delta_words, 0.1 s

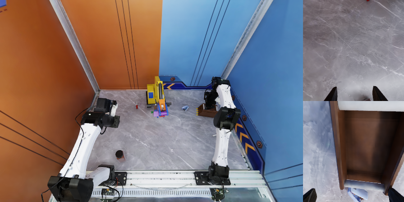R 434 771 627, -8 99 14, -17 12 -98, 92. L -224 656 395, 6 88 47, 99 0 -14, 47. Camera 874, 0 76 65, 100 0 0

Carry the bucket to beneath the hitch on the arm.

R right 20 down 20 near 15 tipnear 5 cw 1 tipright 3 open 1 L right 0 close 1
